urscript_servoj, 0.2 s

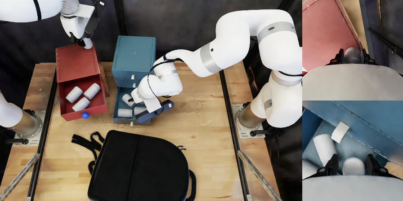R joints -5 18 -2 57 -35 32 -95, 120 -15 61, 33 16 -93, 44 -90 0, 57. L joints 36 -7 8 65 1 72 59, 314 231 258, 1 1 -100, 97 -26 0, 40. Camera -328 -54 946, 43 -1 -90, -4 -100 -1
servoj([-0.0875, 0.3103, -0.0276, 1.0004, -0.6065, 0.5534, -1.6662]) # right
rq_move(92) # right
servoj([0.6328, -0.1234, 0.1444, 1.1323, 0.0201, 1.2543, 1.0367]) # left
rq_move(141) # left

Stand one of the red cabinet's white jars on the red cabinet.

rq_move(106) # right
rq_move(255) # left
